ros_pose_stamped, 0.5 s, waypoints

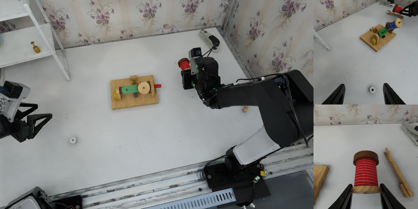R 394 -251 95, 88 5 -48, 3 -100 -5, 44. L 245 259 207, 60 -60 -54, -71 -71 0, 60. Camera -115 -8 712, 52 -12 -84, -21 -98 0
right_pose: {position: {x: 0.3942, y: -0.2506, z: 0.0952}, orientation: {x: -0.860, y: 0.001, z: -0.509, w: 0.030}}
right_gripper: {position: 0.0435}
left_pose: {position: {x: 0.2450, y: 0.2588, z: 0.2067}, orientation: {x: 0.809, y: -0.335, z: 0.446, w: 0.184}}
left_gripper: {position: 0.0597}

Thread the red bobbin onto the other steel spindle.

right_pose: {position: {x: 0.3111, y: -0.1921, z: 0.1796}, orientation: {x: -0.909, y: 0.158, z: -0.366, w: 0.123}}
right_gripper: {position: 0.0000}
left_pose: {position: {x: 0.2449, y: 0.2587, z: 0.2066}, orientation: {x: 0.809, y: -0.335, z: 0.446, w: 0.184}}
